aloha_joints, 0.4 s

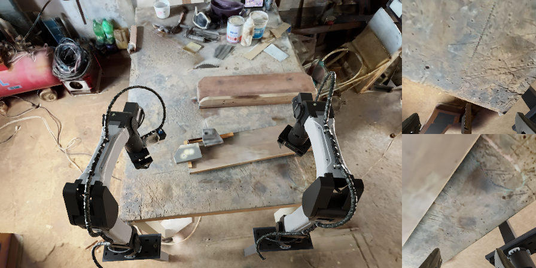R joints -7 93 88 -86 0 37, 278 -316 192, -1 0 -100, -69 -72 1, 53. L joints -8 96 86 -80 1 53, 295 233 170, 0 -1 -100, -88 -47 0, 93. Camera -87 18 975, 50 -2 -87, -5 -100 -1
[-0.148, 1.668, 1.504, -1.401, 0.012, 0.925, 0.99, -0.124, 1.617, 1.540, -1.500, 0.000, 0.641, 0.57]

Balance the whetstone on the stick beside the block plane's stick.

[-0.148, 1.652, 1.489, -1.411, 0.000, 0.911, 1.00, -0.124, 1.617, 1.540, -1.500, 0.000, 0.641, 0.58]
